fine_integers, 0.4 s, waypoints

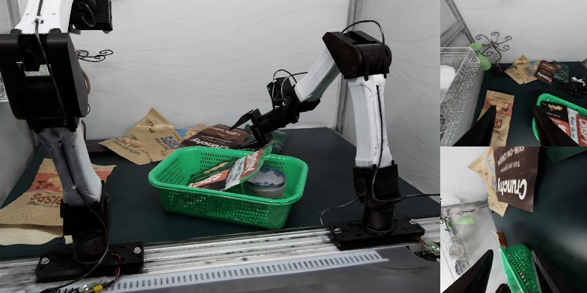R 420 -82 109, 41 74 -53, -30 -43 -85, 58. L 277 293 440, 85 -4 -52, -5 -100 0, 56. Camera -674 168 507, 92 -16 -36, -17 -98 0
41991,-8245,10851,-20546,5909,-2697,5828,27684,29307,44046,27134,-635,15251,5565

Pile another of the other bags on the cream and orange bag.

48804,-8803,10547,-19518,5865,-3446,5852,27664,29287,44068,27115,-646,15248,5580
